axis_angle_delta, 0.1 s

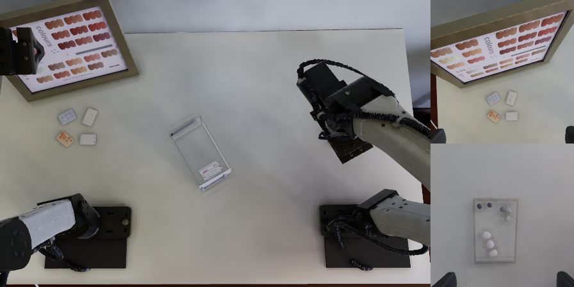R 185 -253 61, 6 -28 -96, -89 -45 8, 78. L 278 350 296, 44 -3 -90, -3 -100 1, 93. Camera 2 0 851, 20 2 -98, -1 -100 -3

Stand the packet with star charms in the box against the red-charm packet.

right position: 0.9 -0.1 0.2; rotation: -0.06 -0.95 -0.31 4.7; gripper: 7.9
left rotation: -0.36 0.87 0.34 0.1; gripper: 9.4
